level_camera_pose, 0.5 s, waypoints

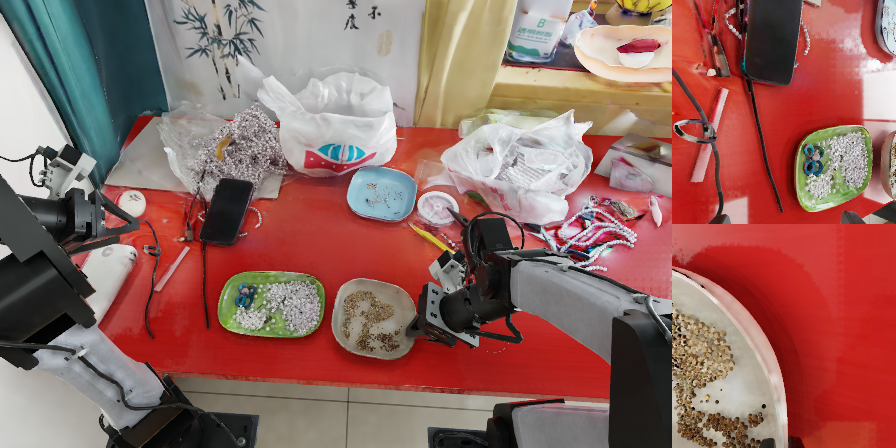R 127 672 290, -53 85 7, 83 53 -18, 7. L -321 539 392, 59 72 37, 79 -62 -5, 53. Camera 699, 0 80 60, 100 0 0
R532668322447585507583553482007 L420635348559572537579438495053

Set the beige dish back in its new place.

R531670323447585508583553483000 L420635348559572537579439495053
